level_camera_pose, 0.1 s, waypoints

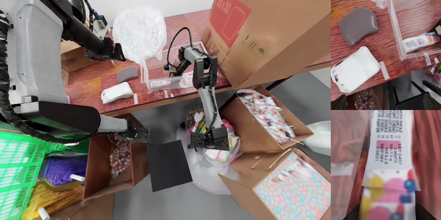R 11 563 509, -61 75 -25, -22 15 96, 65. L -249 268 383, 6 88 47, 99 -1 -11, 93. Camera 585, -5 91 42, 100 5 0
R503641377439575475478515596065 L438567346506588547599499489093

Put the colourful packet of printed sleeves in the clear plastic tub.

R503641376439575474478515596025
